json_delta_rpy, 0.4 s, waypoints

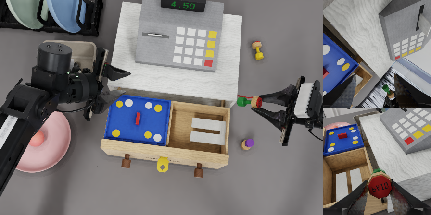R 385 -222 209, 26 87 -42, 94 -33 -10, 28. L 407 97 227, 38 -70 -61, 66 -26 70, 45. Camera 160 5 907, 28 0 -96, 6 -100 2

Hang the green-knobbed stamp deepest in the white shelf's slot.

{"right": {"position": {"x": -37.1, "y": 71.2, "z": 53.3}, "rotation": {"roll": 26.3, "pitch": -2.2, "yaw": -7.8}, "grip": 0.00}, "left": {"position": {"x": -40.3, "y": -78.1, "z": 45.8}, "rotation": {"roll": -13.2, "pitch": -15.6, "yaw": -16.0}, "grip": 0.47}}
